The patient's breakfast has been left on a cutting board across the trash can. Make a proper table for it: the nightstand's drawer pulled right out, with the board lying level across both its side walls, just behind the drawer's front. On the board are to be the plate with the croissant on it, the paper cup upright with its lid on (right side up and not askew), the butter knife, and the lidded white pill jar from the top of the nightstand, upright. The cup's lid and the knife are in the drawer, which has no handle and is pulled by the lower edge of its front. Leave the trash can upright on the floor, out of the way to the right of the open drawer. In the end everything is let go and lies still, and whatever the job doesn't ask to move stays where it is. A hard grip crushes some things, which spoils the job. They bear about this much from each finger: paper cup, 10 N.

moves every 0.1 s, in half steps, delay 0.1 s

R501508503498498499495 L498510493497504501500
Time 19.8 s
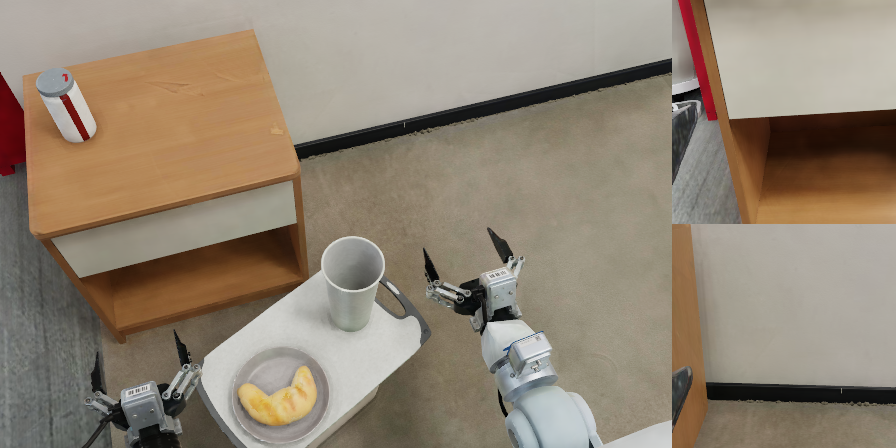C558 R541704375471506596595491530102e593698217 L429706337467508594594504533101e483698179

R501514504496496499495 L498518489495506502500
R505532510494490498482e570494536 L493540472492512506500e419478454
R508544513492486497484e595490549 L493556461489520507500e392466440
R507552515490484492471 L492570457485522507491
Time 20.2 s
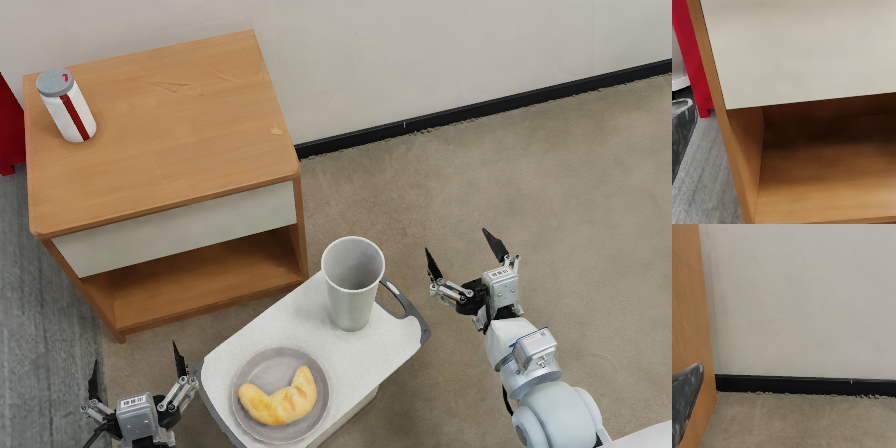C558 R542708376466509594594493534089e599697220 L428710334473510596596508526101e475696174

R502550513489484494478 L492568457485522507491
R507542515493486495486e548492538 L489560460487518506494e441468468
R512544515493486495477e549490541 L487560459485518505494e442468473
R506548513491484495480 L491564459485522507495
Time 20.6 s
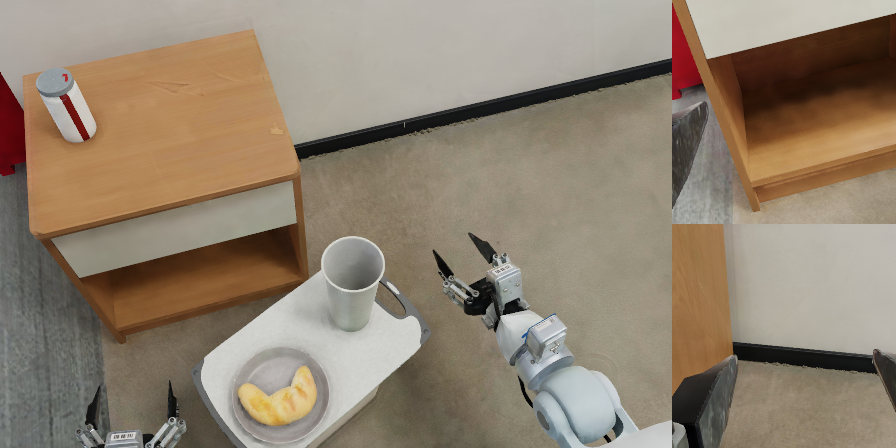C558 R543718379455516588588492547058e612695229 L427724325489519598599514508092e459689166

R507544515491488497487 L489558460487518508500
R510546519491488495478 L494562462487518506500
R511550517489484494480 L505564463487522506500
R512544515491486495487 L501558468487518506500
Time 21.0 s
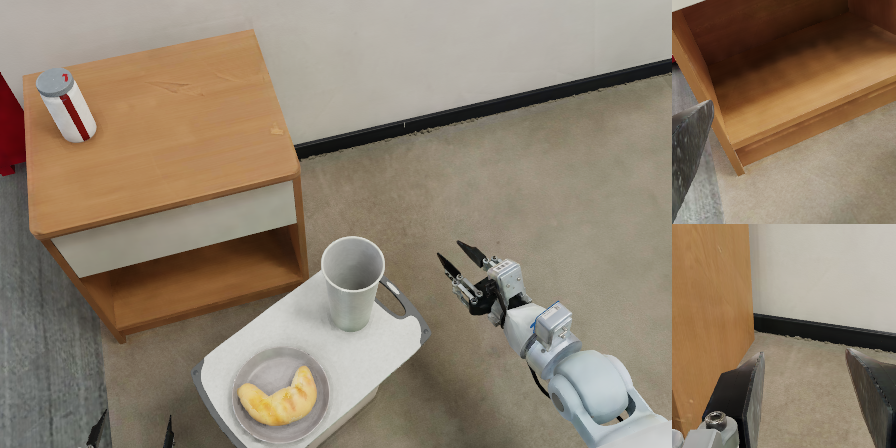C558 R543726381447523582583493555035e617695236 L427734318501526596598519493089e451684163

R510544514493488495481 L513558475487518506495
R504550512491484497483 L530562477485520507495
R505548510491486497489 L528554482487518506500
R502548505491486497493 L533552486490518505500
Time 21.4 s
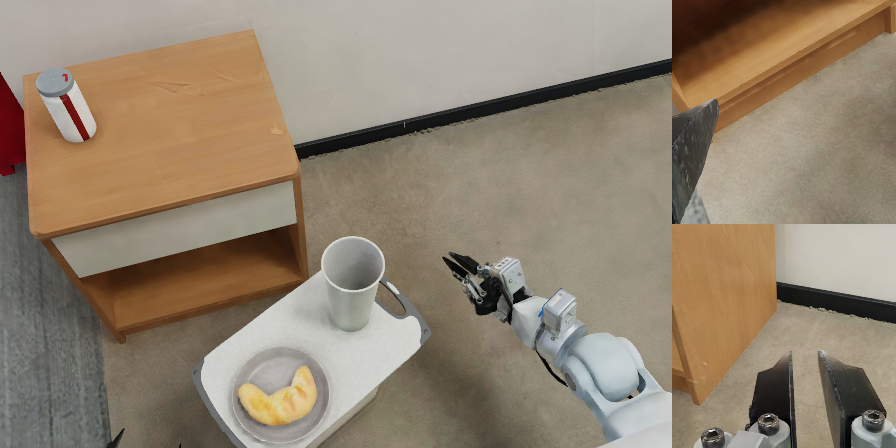C558 R544736383439529574576495564012e621694244 L431745313513536593595523478085e444682163

R493554495489482496500 L538556488487520506500
R497552497489484494500 L538556488487520506500
R493554491489482494500 L538552490489520507500
R487562483487480495500 L543558488487520506500
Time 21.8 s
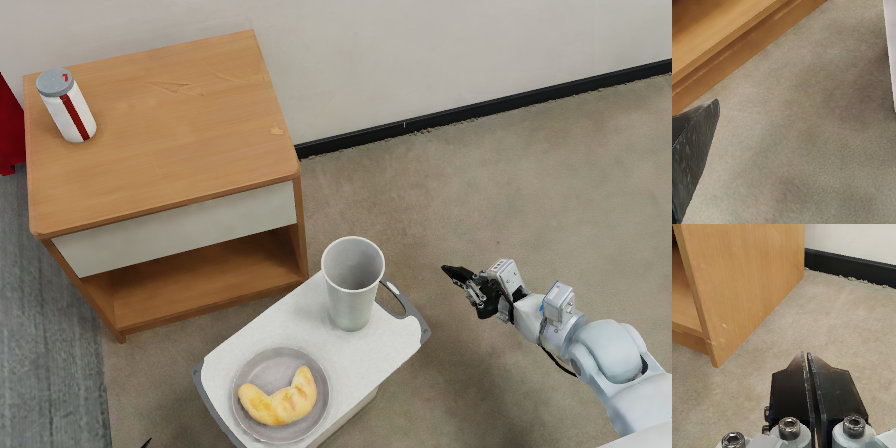C558 R543746382432536564568498573003e623693251 L439756310524544587590524463085e440682166

R488560485487482495500 L540554489487520506500
R488560485487480495500 L541552493487520506500
R485564482486478493500 L542554496487522506500
R490558486487482493500 L539546497490518505500
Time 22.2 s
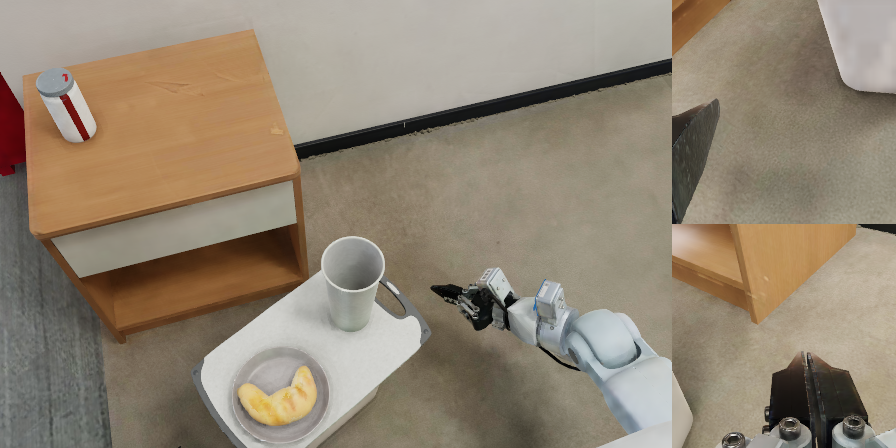C558 R539758377424544549556504583003e623693260 L448767308534553578582524448085e436684171

R485556484487480495500 L540540512489518507500
R480562480487476495500 L551540524487522508500
R483550488489482494500 L542524530492516506500
R471540487489484494500 L536516536492514504500
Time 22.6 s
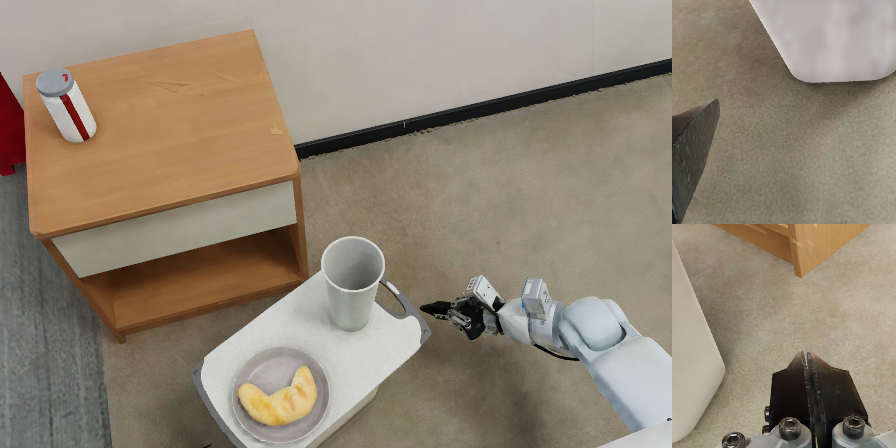C558 R536769373420550532543510590003e619693270 L457776311541561568572523435085e434687180

R454536481487480495500 L538516537490514503500
R453530483489484496500 L530508540495512502500
R461518490492488497500 L521506524497508503500
R464512487494490498500 L510506514
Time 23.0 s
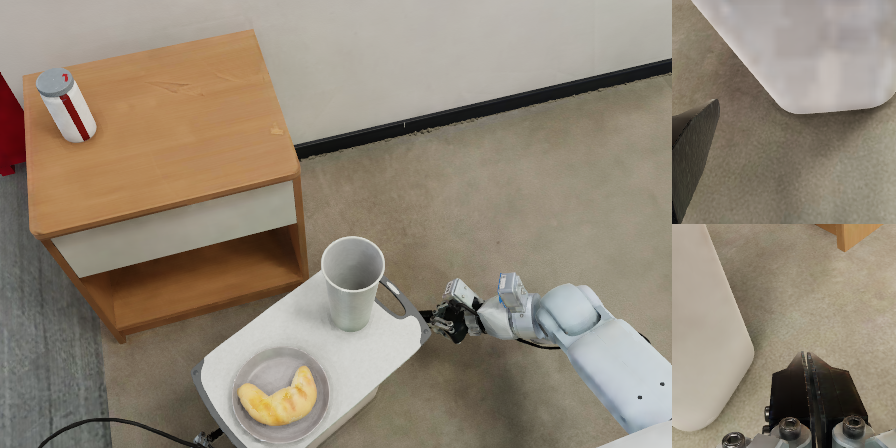C558 R528776369419555519532516593003e614694278 L463779317546565561566522428085e433691188

R469508493494492498500 L509504510497504501500
R473506493494494498500 L508504507
R479504495496496499500 L504502506
R483504494 L505502504
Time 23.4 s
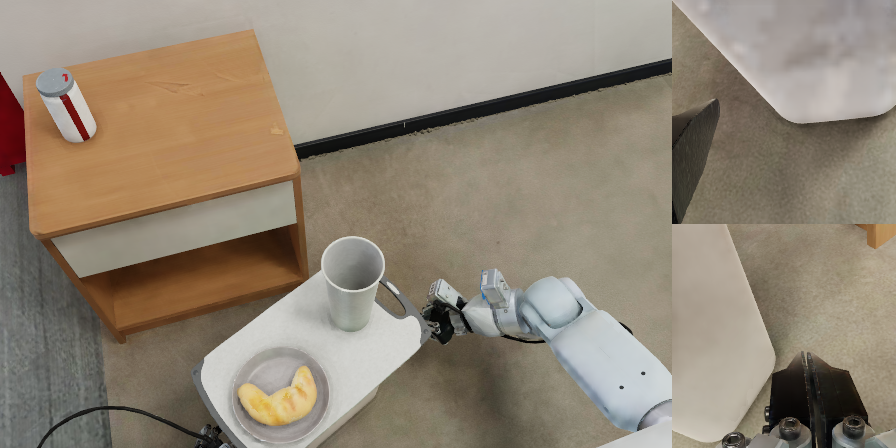C558 R522777368418556513528519594003e611694282 L465779319546566559564521426085e433692191

R487506495498496499500
R487504495498496499500
R484502497498496499500
R483504494496496499500
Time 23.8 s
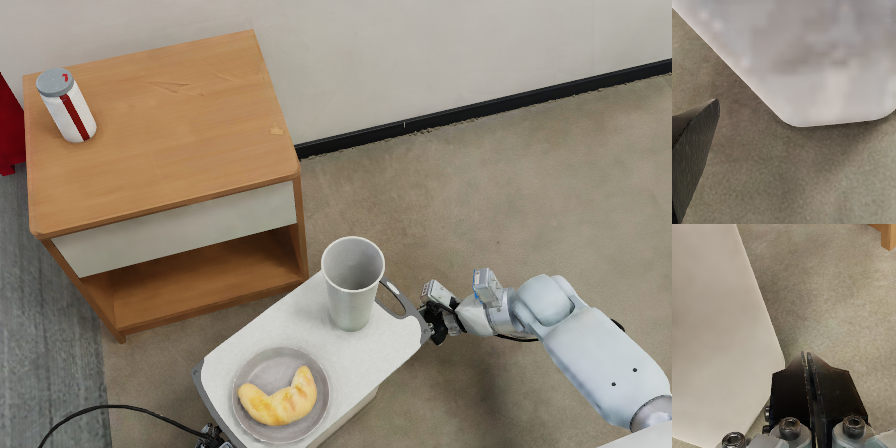C558 R519778367418557510525520595003e609695283 L465779320546566559564521426085e433693192

R491502497
hold
hold
hold
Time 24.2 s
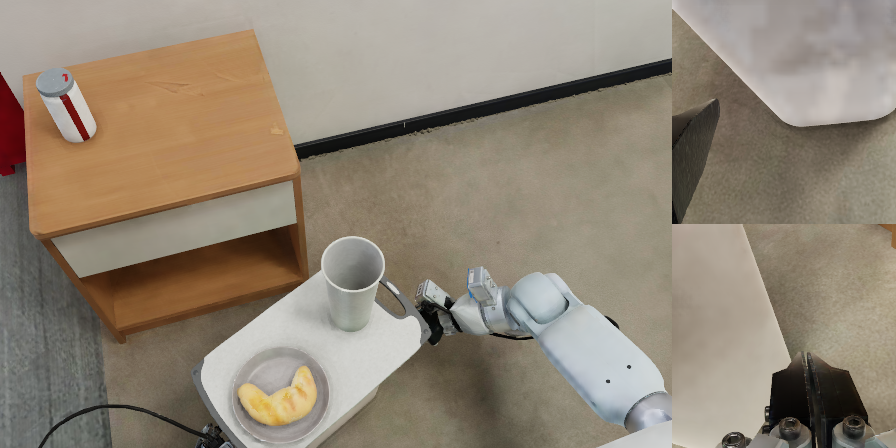C558 R518778366418557508524521595003e608695284 L465779320546566559564521426085e433693192

hold
R495502496 L502502501
R492502493 L505502504
R484500486 L510500508
R476500477 L515498512
R473500474 L518498515
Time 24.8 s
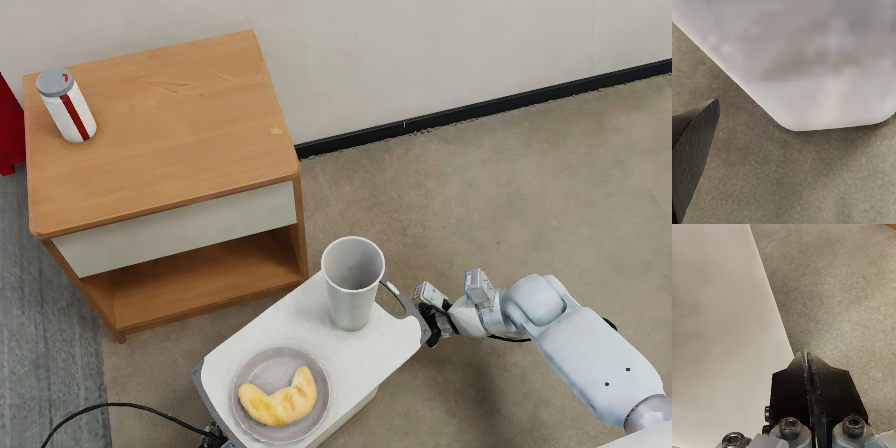C558 R516778365419558508525521595003e608695283 L467780320546567559564521426085e434693193

R473500474 L519498517500502500500
R480498480 L519498517
R487498483 L515498516
R503498491502502501500 L522498516500502500500
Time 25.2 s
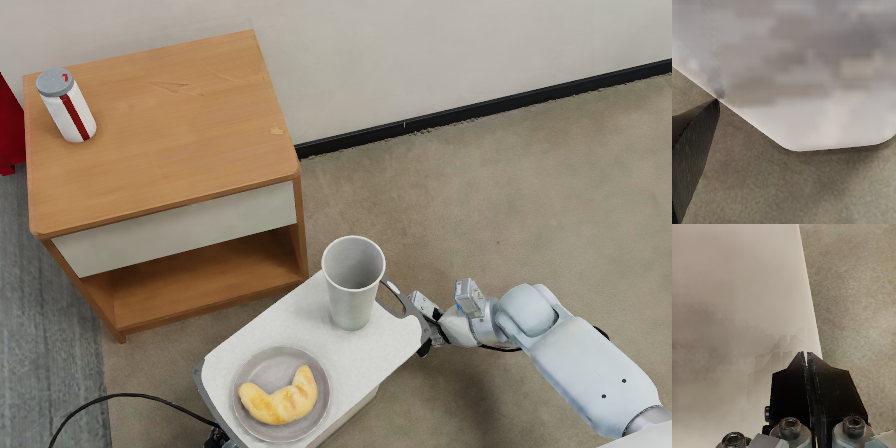C558 R512778361419557508524521595003e608696281 L470780323546567558563521425085e435695195

R515500495 L528498516501504498500
R527500497500502500500 L538494520503506499500
R535498498499504502500 L543494522503508499500
R547498500499504502500 L553494523501510498500
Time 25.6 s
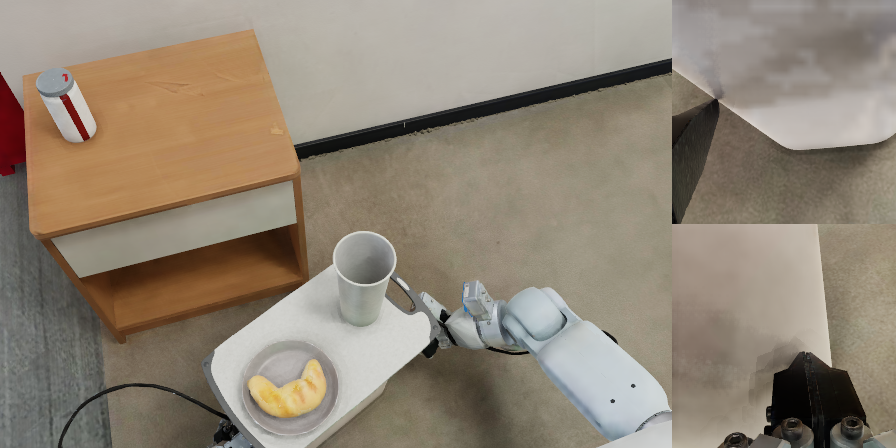C558 R517779361419558511527520594002e611696279 L474780326547568557561521424085e436696199

R553498500499506502500 L559494525501512498500
R561498502499506502500 L566494530501512496500
R565498502499506502500 L570494531501514496500
R542498500499504502505 L551492523503510499500
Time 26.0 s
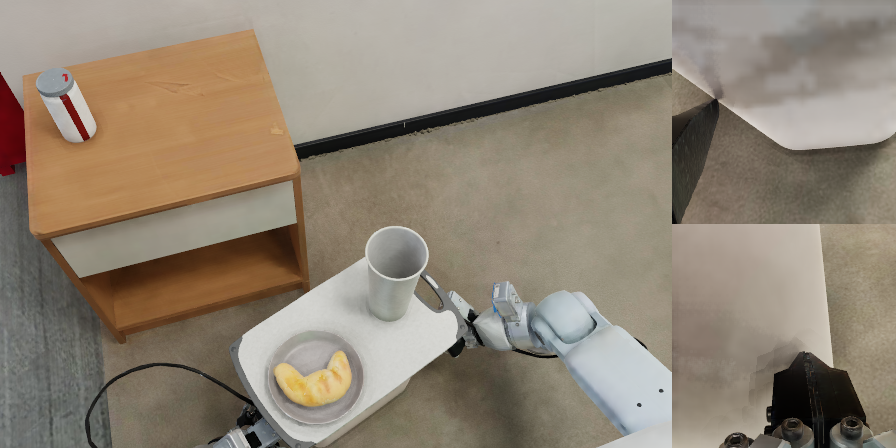C558 R529778363420558515532520593002e616694276 L484780331552568553556520419085e439699205

R543500498500504500505 L551492523503510499500
R553498500499506502500 L562494528501512498500
R547498500 L557492525501510496500
R545498499499504502500 L555492524503510497500
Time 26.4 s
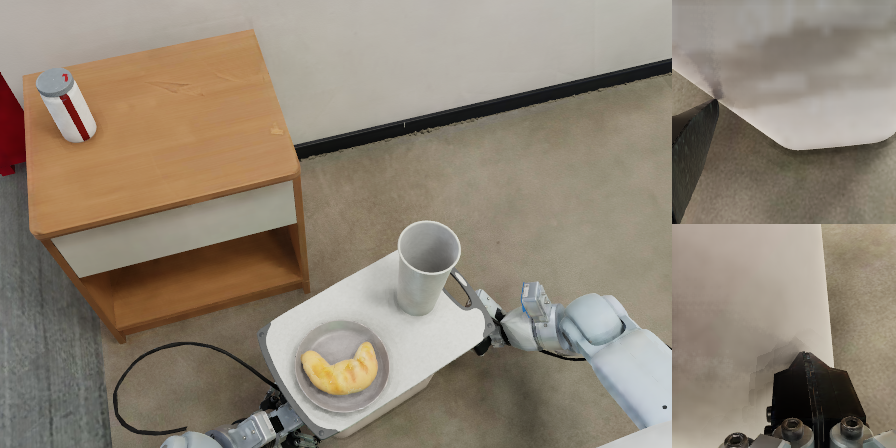C558 R541778365421558518536520591002e620692274 L493780335555568549550520416085e441701213

R553498500499506502500 L562494528503512499500
R547500500 L557492525501510498500
R545500499499504502500 L558492523501510498500
R553498500499506502500 L564494529501512498500
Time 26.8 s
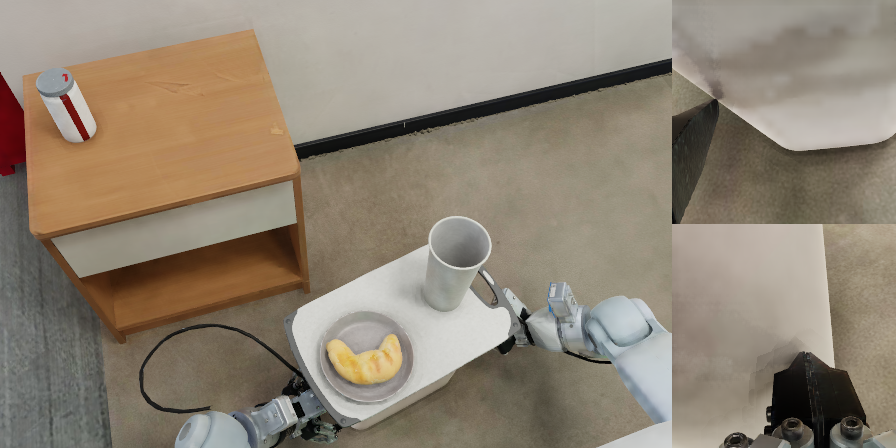C558 R551778366421558522540520589002e624690273 L502781340558568546545521413085e444702220

R547498500 L560492523501510496500
R545498499499504502500 L558492523503510497500
R552498502501506503500 L566492530503512499500
R546500502 L560492523501510498500e505494546
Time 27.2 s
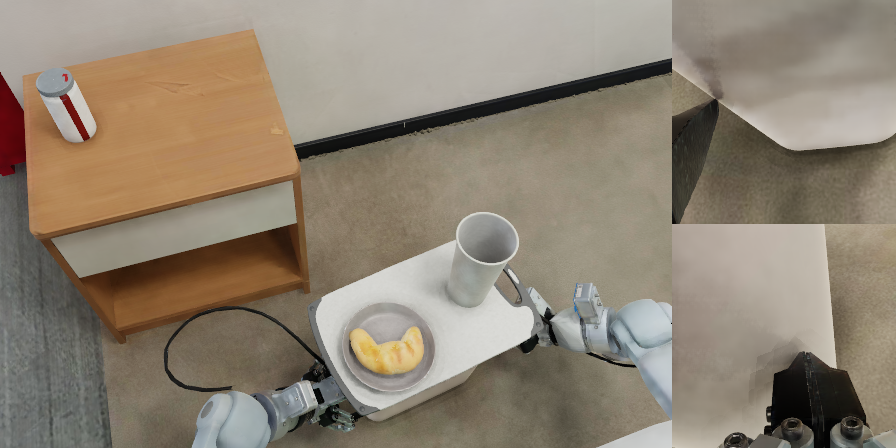C558 R562778367422558526544520587002e627688272 L512781345561568542539521410085e448703228

R541500498499504502500 L556492522501510496500e500492547
R541498498499506504500 L555494524503510499500
R544498501 L560492523501510498500
R522500497 L540492514501506496500
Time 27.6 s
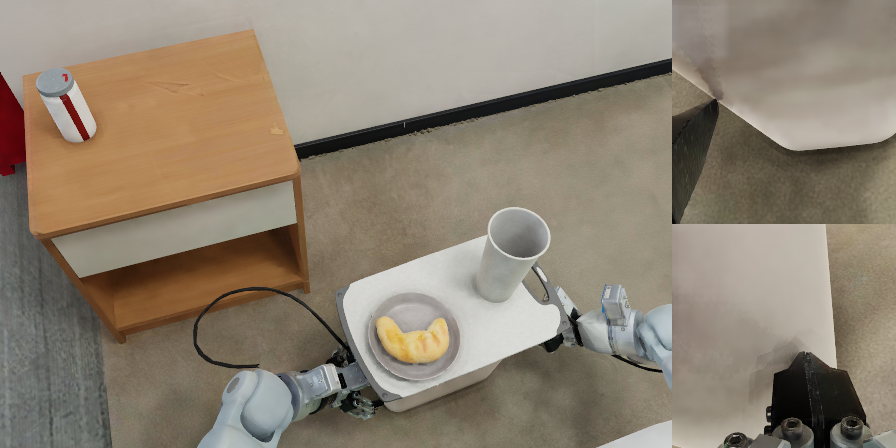C558 R573778369424558529548521585002e629686271 L521781349563568538533520408086e450702237

R513498498500502500500 L534492512501506496500
R515498499 L536492513501506498500e496490530
R518498498499502502500 L538490513503506499500e492488533
R512498496 L530490511503506499500
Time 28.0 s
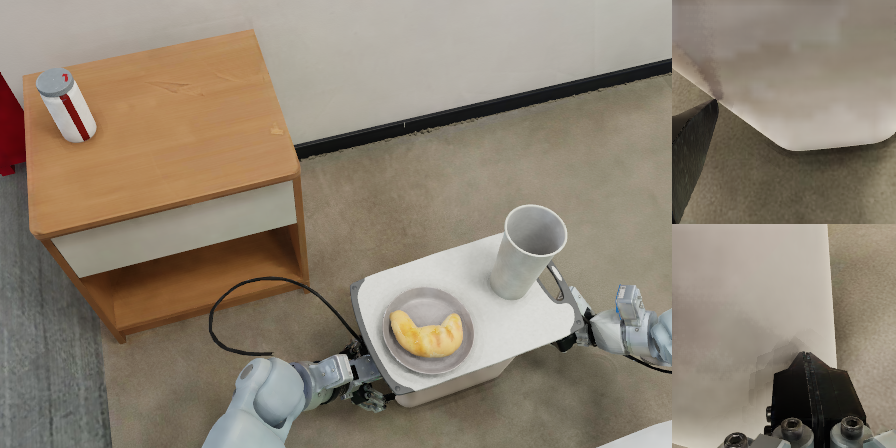C558 R579779369425558531550520584002e630685271 L526781351565568535530520407086e451701242

R508498496 L529490508
R504496499 L527490507
R504496499502500501500 L527490507501504496500
R505496498 L526490509e496490524
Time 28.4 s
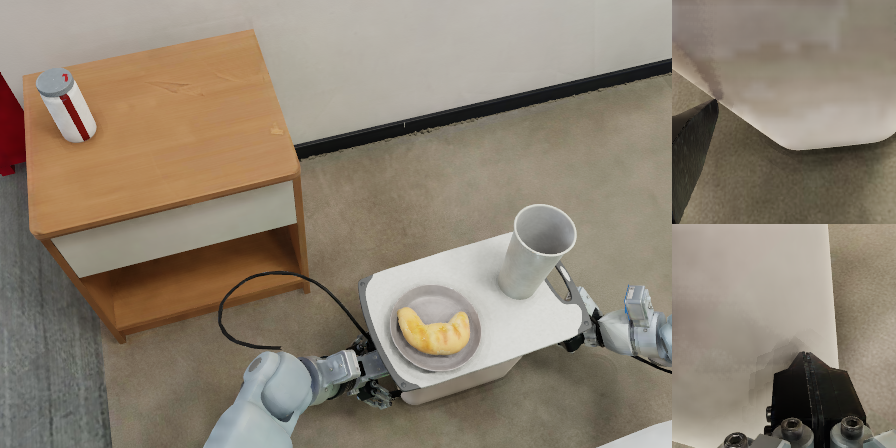C558 R582779369425558531551521584002e630685271 L529781352565568534528520406086e451700246

R507496498501500503500 L527490507e493488525
R499498497 L521490505
R492498497 L515490505
R491498497 L513490505
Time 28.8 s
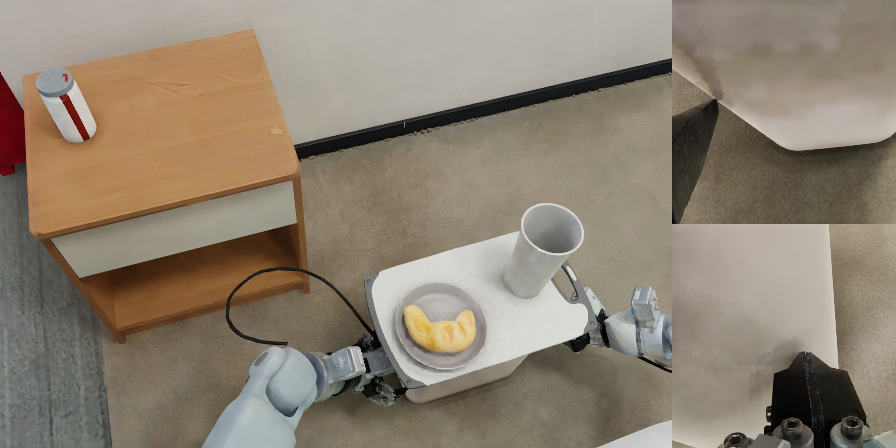C558 R584779370425558532552520583002e631684271 L531781353565568533527520406086e450698249

R491498497 L514490503
R491496497 L514490503
R491496497 L514490503
R491498497 L514490503
R491498497 L514490503
R491498497 L514490503
R496498499 L508490501
R502498501 L502490501
R521492505 L485488495505502498500
R541488510 L466486488506500500500
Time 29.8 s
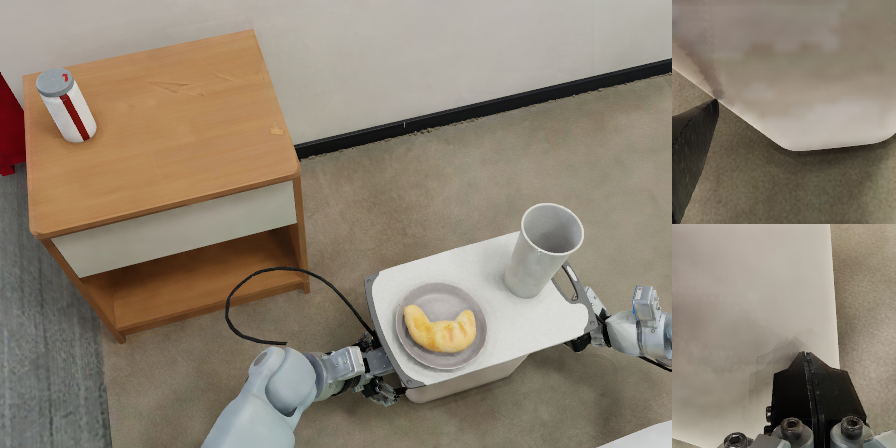C558 R585778369424557531550521584002e631684273 L530779353566567534527521406085e448698247

R563480514 L445488481508496503500e446492466
R574472513 L442484479509496503500e443490458
R567474513 L450486480509498503500
R564468512499504502505 L452482485512496502500
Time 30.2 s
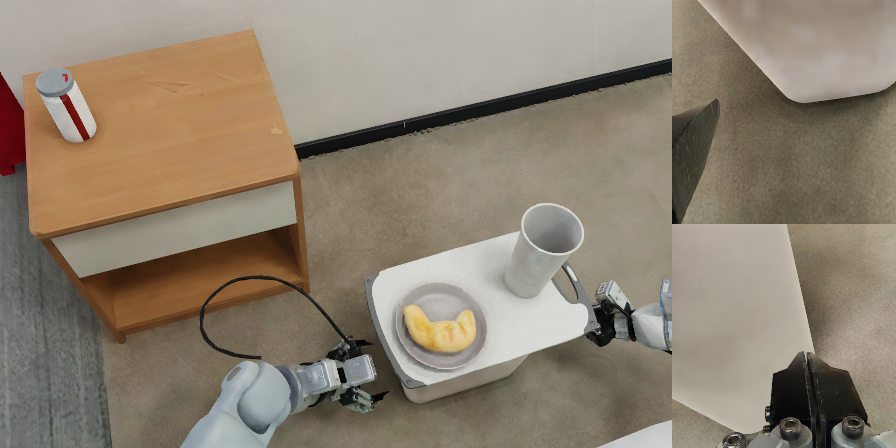C558 R595774371424557531550521584002e633681275 L519778350564567539528526408085e440697241

R560458511499504504505 L447478488516494503500
R564456512499504504500 L445478487515494505500
R551446512495506509506 L453474494519494507500
R543438511493508513506 L453468502523492508500
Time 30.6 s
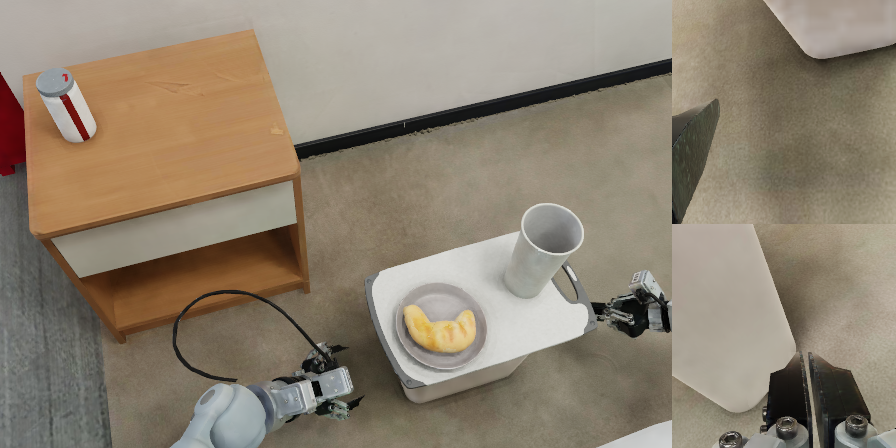C558 R605766372422554531550525583005e635678278 L508774348559564548531537412085e432695232

R536444511496508511500 L461472501520494505500
R531444509495508515508 L464474504520494505500
R526436505491508518507e522472504 L462472510523492508500
R524438509492510516505e525470500 L466474507521492507500
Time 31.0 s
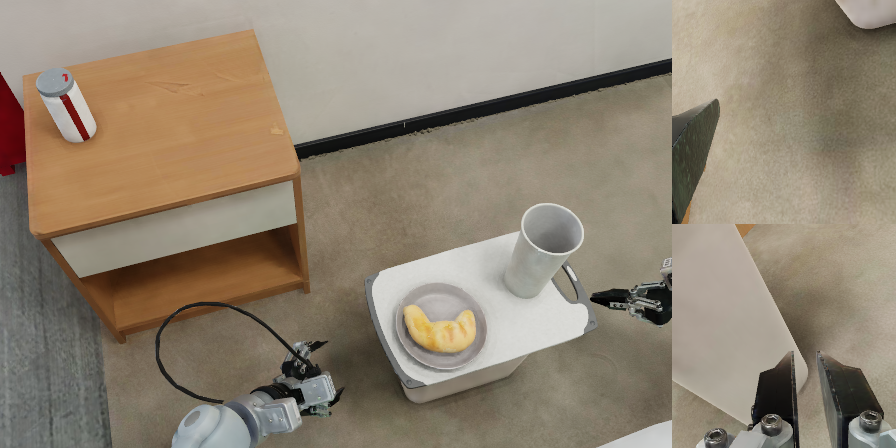C558 R611753373417546533551535579013e638675279 L499769350553559561533552421085e428694224

R525444500491506514509 L468474508521492507505
R518442498491506518508 L461472509523492508505
R523440506495508515506 L464474506521492505500
R520438505493508514510 L463474508521492507500
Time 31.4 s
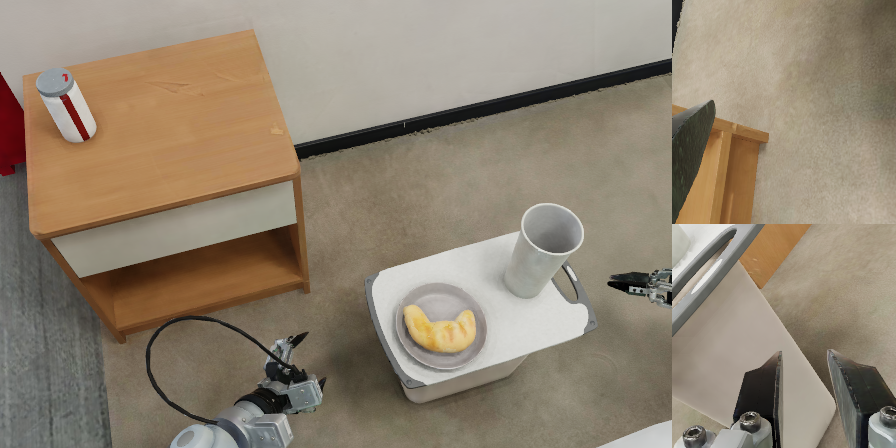C558 R614740374414537534549546574023e641670279 L491763352545551573534566433088e425692218

R511430504491508518509 L461474509523492508500
R508442501493506514506 L463476508521492507500
R499448496492504510513 L462478506521492507500
R491436497493504513512 L459474509523490508500
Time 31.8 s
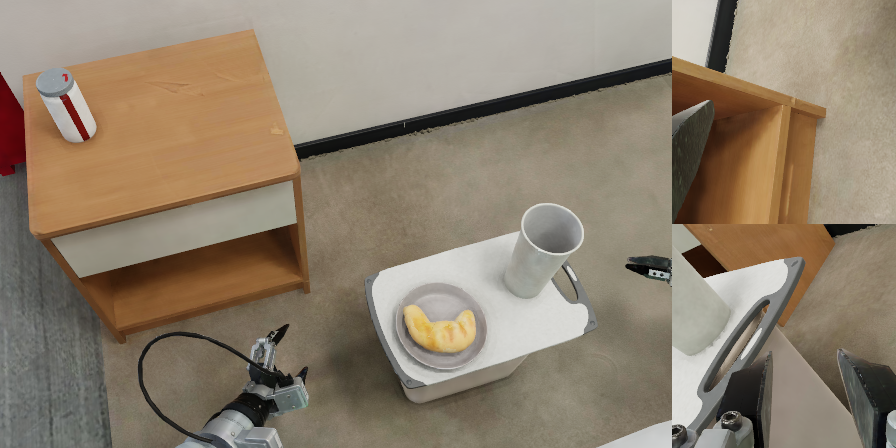C558 R616727375412528538547556568034e646665276 L483758355538541583533578446089e424691214

R492438499496502511508 L461478507519492507500
R487442500496504511514e527462478 L461482507519492507505
R483434500495506513512e531454473 L456476510523490508505
R479446493493500508508 L459482507519492507500
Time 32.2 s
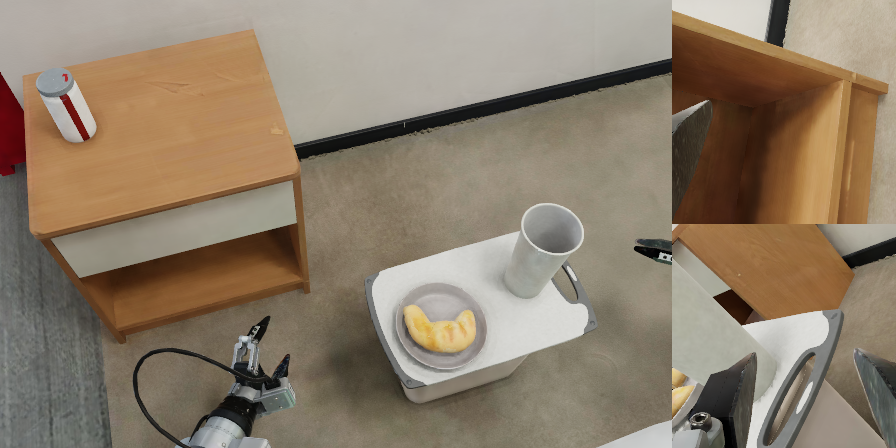C558 R614713376411520541544563564050e650660270 L475752357530529591531587462091e424691211

R479446493493502508514 L459482507519492507500
R479434499494504511512 L456476510523490508500e513508492
R480438497496502511508 L461482507521490507500e515510493
R480438497496502511514 L459482507521490507500
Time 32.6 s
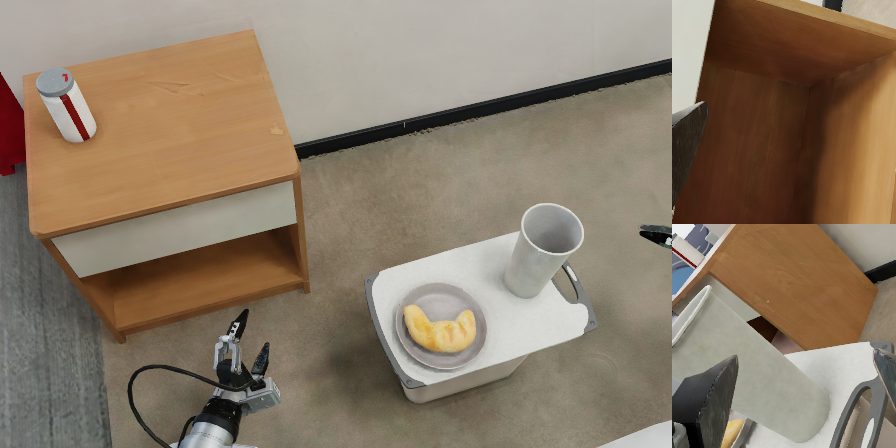C558 R610701375411515542540569560065e654653265 L466746360523515596527594478093e426692210

R481434500494504511513 L454478509522490510500
R481438500497504509509 L459482509518492509500
R479436499496504511514e514466479 L458480511519492507506
R478434496493504513512e514464478 L454474511523490508506
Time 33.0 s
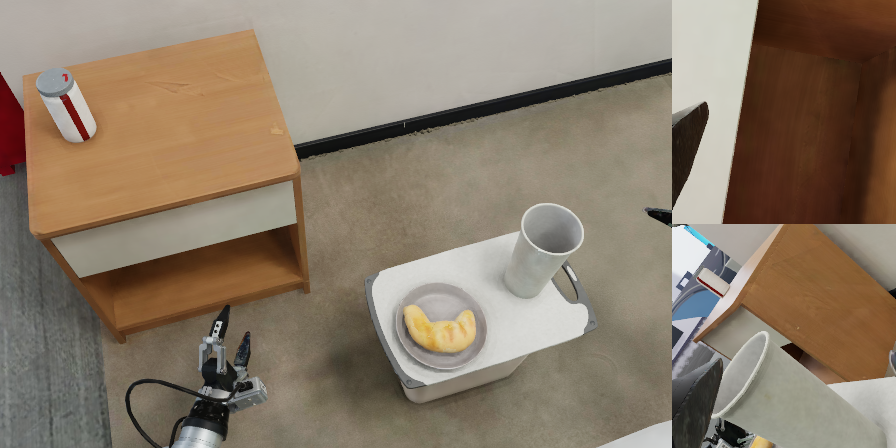C558 R607688376411508545535574556080e656650260 L458742361517502599522597495094e428694211

R477444494495500509508 L458480511521490507500
R478440496496502511511 L451476512524490511500
R481436500495504513509 L443468518529488513500
R484448498497504508510e509468486 L442470526528486512500
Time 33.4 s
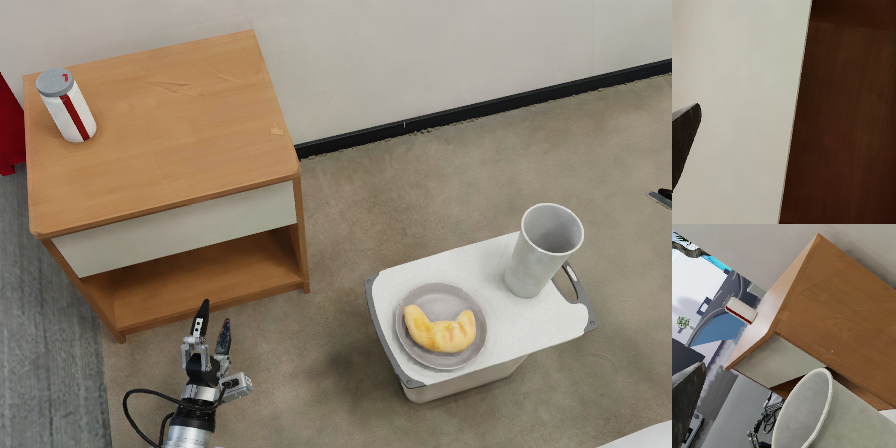C558 R603675376412502547530580552094e658646255 L450735364511484598516598514099e431696215

R488468498499502504505e513454498 L456478529524488509500
R489490496 L466482524519492507500
R496498499 L473488522513494507500
L479488522511494506500
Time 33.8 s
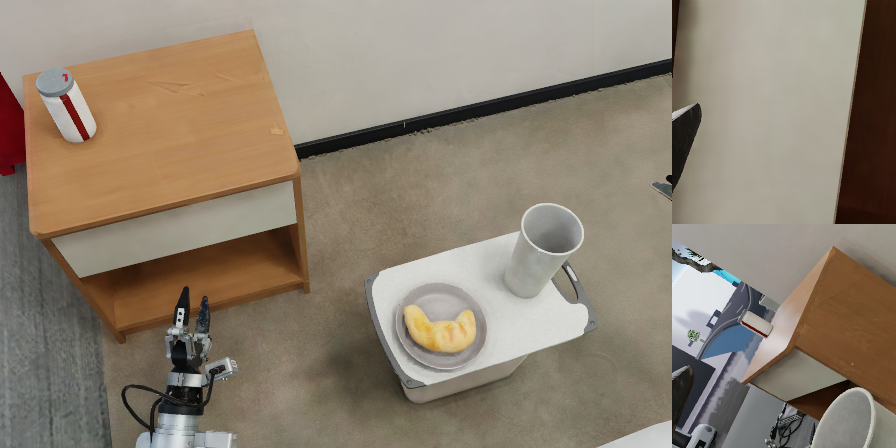C558 R602669375413500549528581551101e659641253 L442730369505468595508595531099e436698225

Re508466513 L486490521509494503500
Re509458516 L490492516508496503500
R496506499 L490494511508496503500
L490494509506498502500
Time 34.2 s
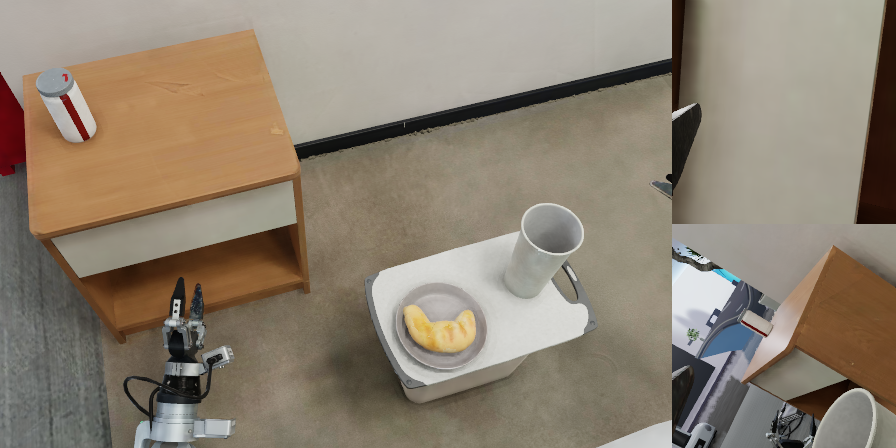C558 R601669375413500548528581551101e660637255 L440727372503462593504593538099e439698232

L494496511504498501500
Re504470512 L494494511506498502500
Re505468515 L496494511506498502500
R496504499 L495498507
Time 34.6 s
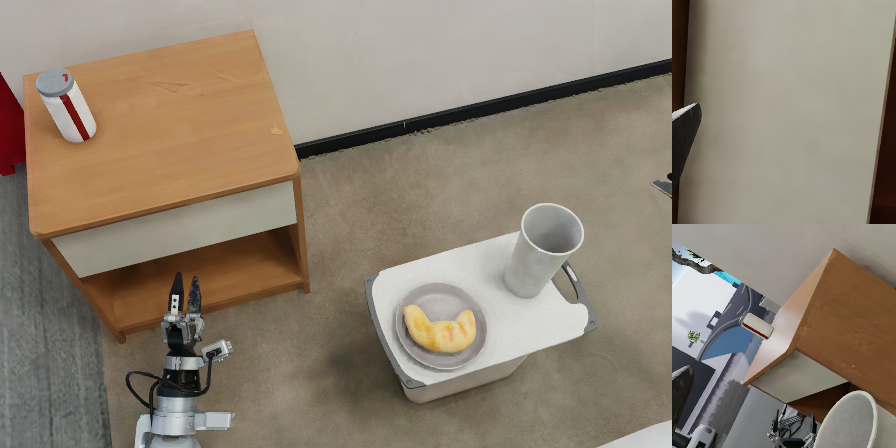C558 R601669376413500549528581551101e660635255 L439726375503459591503591541099e440698237

hold
hold
hold
hold
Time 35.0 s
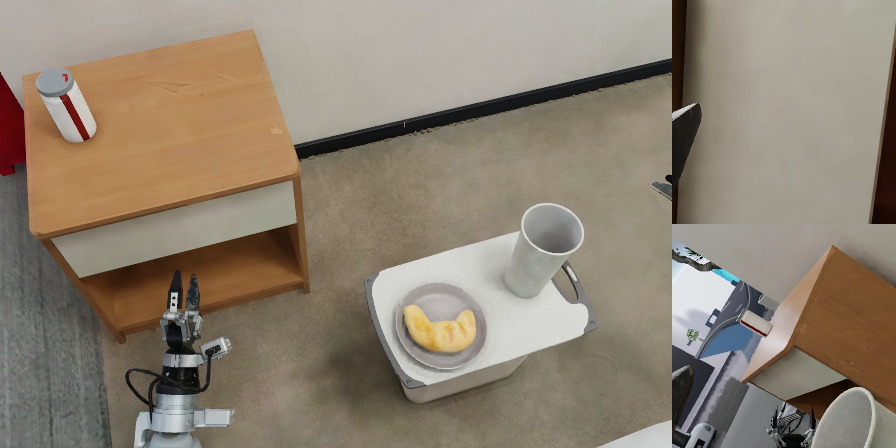C558 R601669375413500549528581551101e661633256 L438726375502458591502591542099e441698238

hold
hold
hold
hold
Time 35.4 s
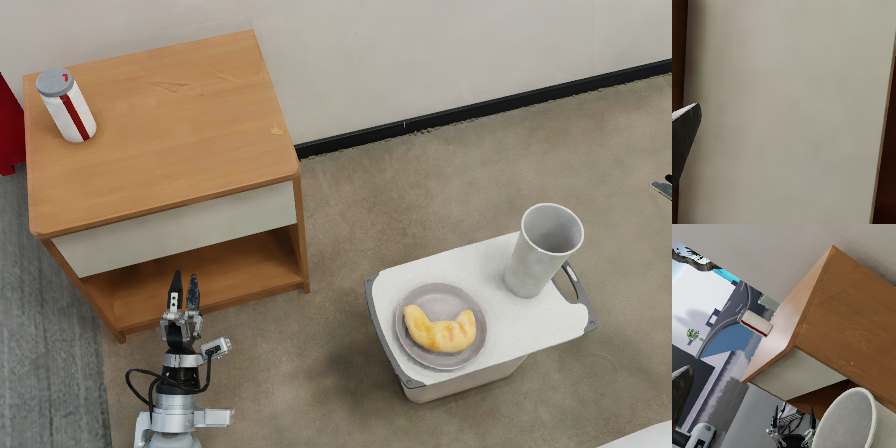C558 R601669375413500549528581551101e661633256 L439726375502458591502591542099e441698239

L498498506
L495496513
L490490528
L488486540
L484482552
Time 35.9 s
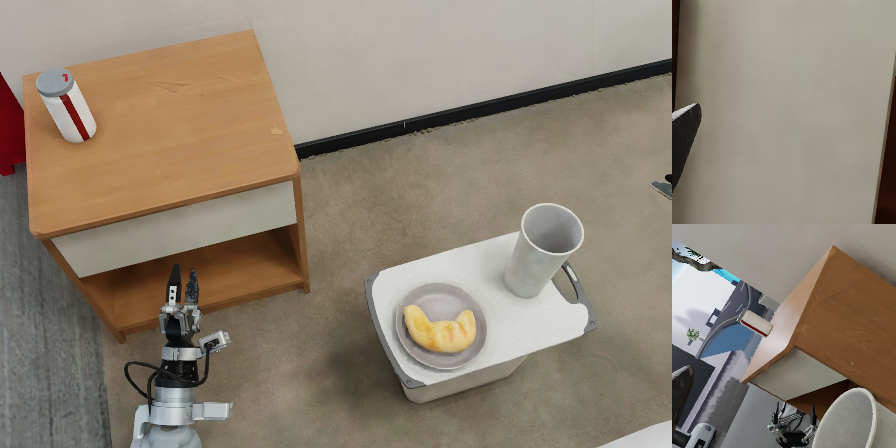C558 R601669376413500549528581551101e661633256 L438725379502458591502591542099e442697242

L480482557
L480478550
L483478541
L490480522
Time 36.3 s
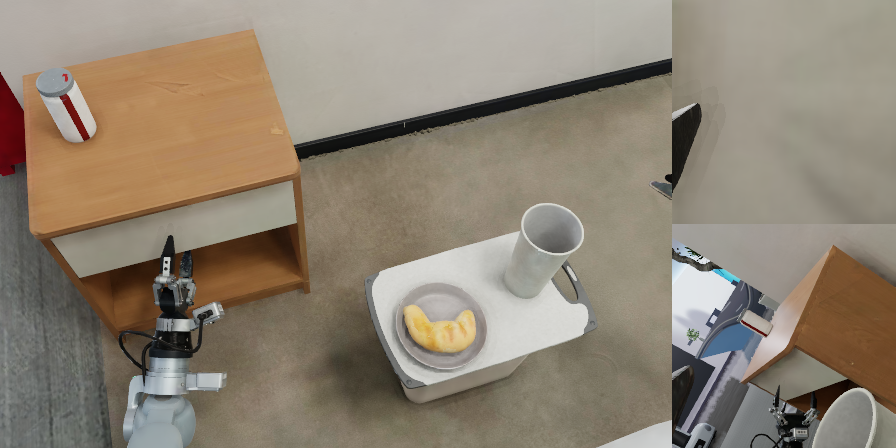C558 R601669376413500549528581551101e661633256 L435721389502458591502591542099e443694251

L495480509
L501484485
L504484470
L512486449
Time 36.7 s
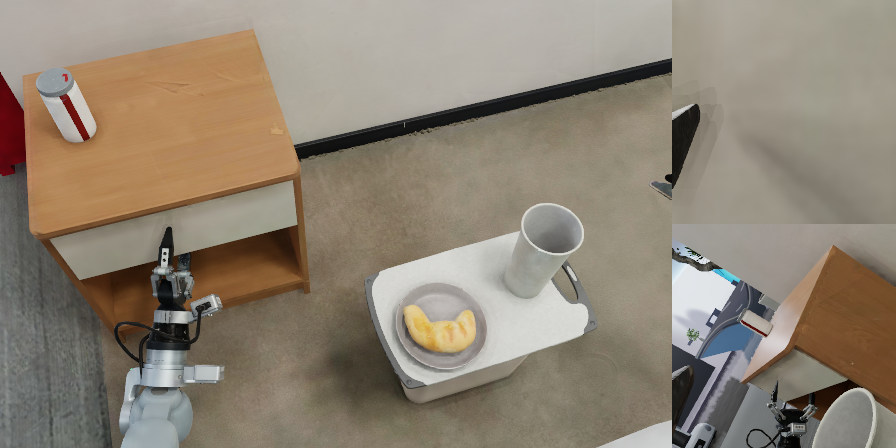C558 R601669376413500549528581551101e661633256 L435719389503460591502591540100e441694248

L516486438
L518486430
L518486430
L511486451e481500453
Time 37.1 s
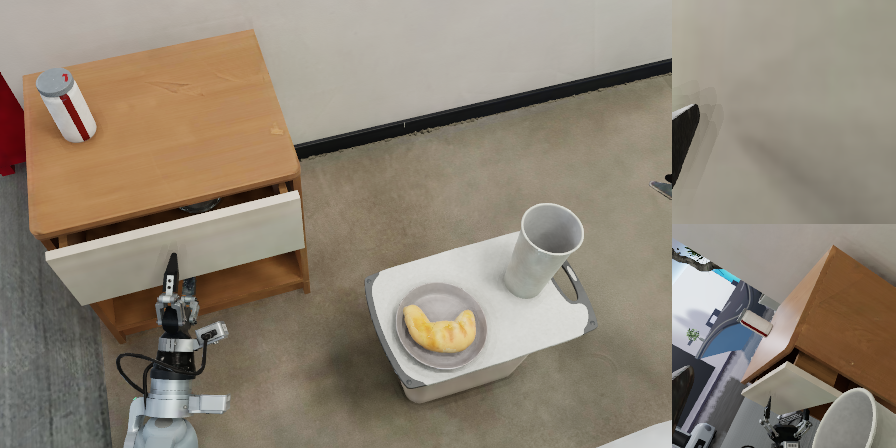C558 R601669376413500549528581551101e661633256 L439719377503460591502591540100e437697234

L513486452e482498455
L517486440
L514486450
L514486450
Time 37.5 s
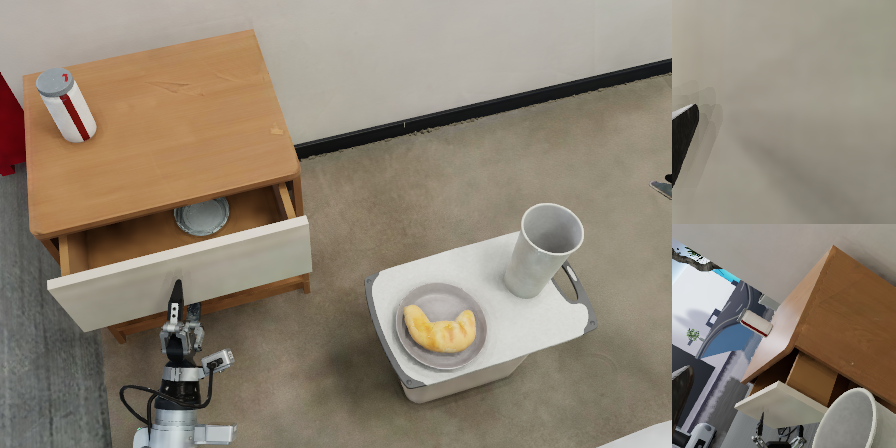C558 R601669376413500549528581551101e661633256 L442719366503460591502591540100e433697223

L517486440
L516486450
L516486450
L519486441
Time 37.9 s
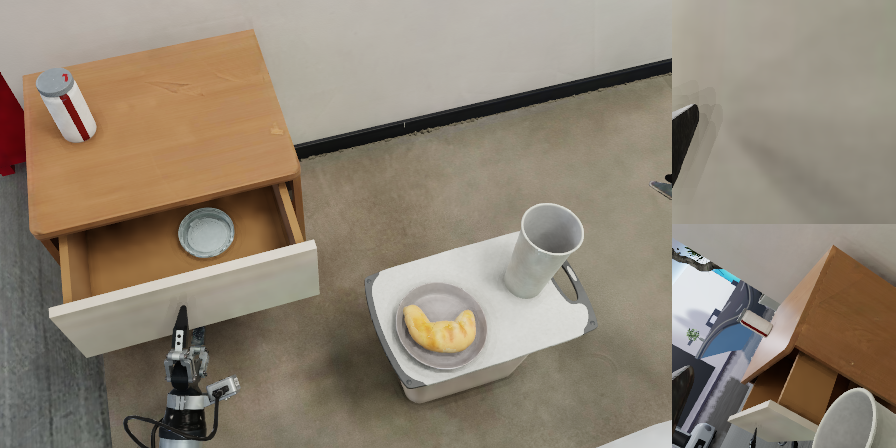C558 R601669376413500549528581551101e661633256 L445719356503460591502591540100e432696213

L516486448
L514486456
L513486458
L513486458
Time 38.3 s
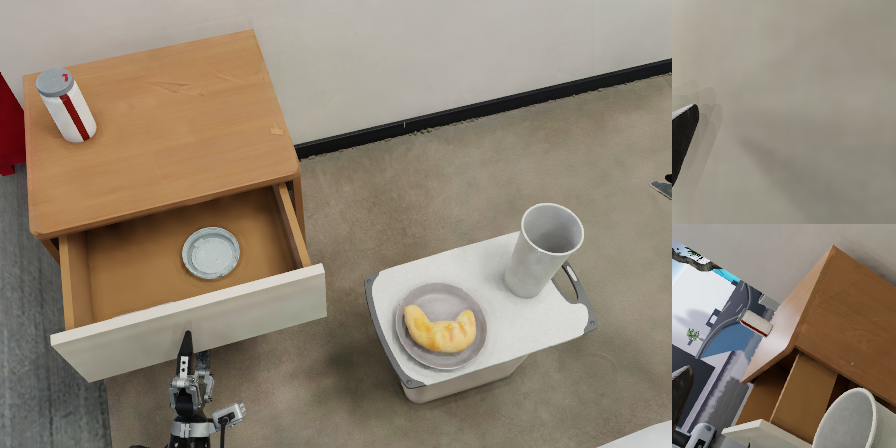C558 R601669376413500549528581551101e661633256 L448719346502460591502592540100e431695206

L509486476
L507486479
L507486479
L508486477
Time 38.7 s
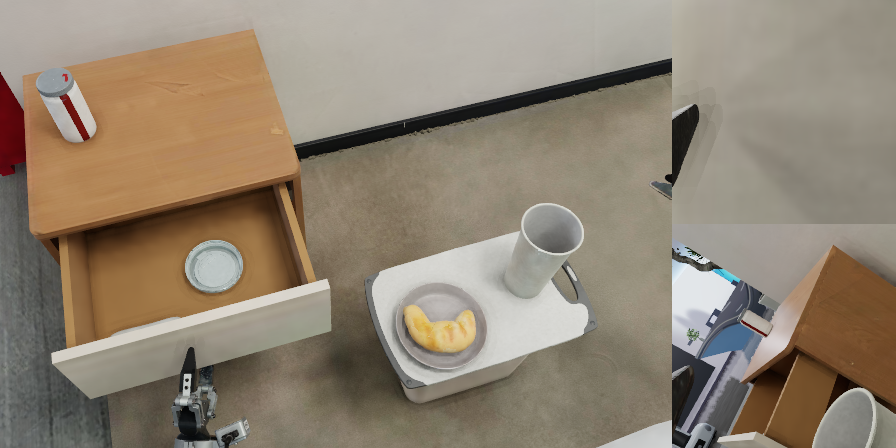C558 R601669376413500549528581551101e661633256 L450719340502460592502592540100e430694201

L506486483
L505486487
L506486489
L507486487
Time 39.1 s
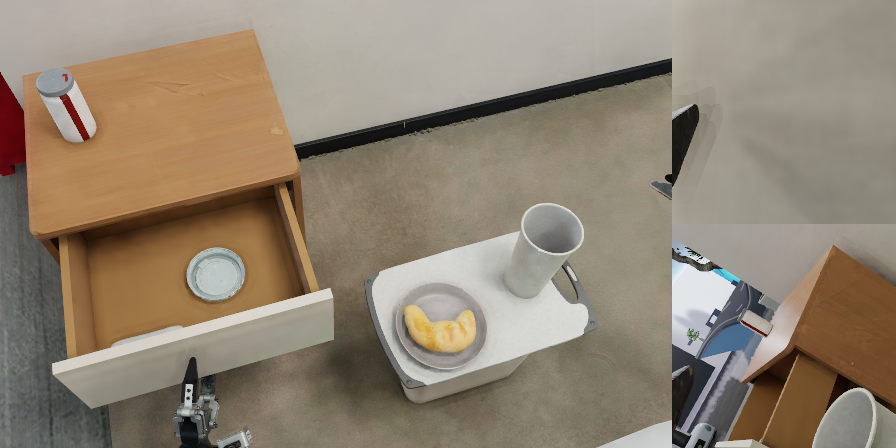C558 R601669376413500549528581551101e661633256 L451719337502460592502592540100e430693199

L506486489
L505486491
L505486493
L504486495
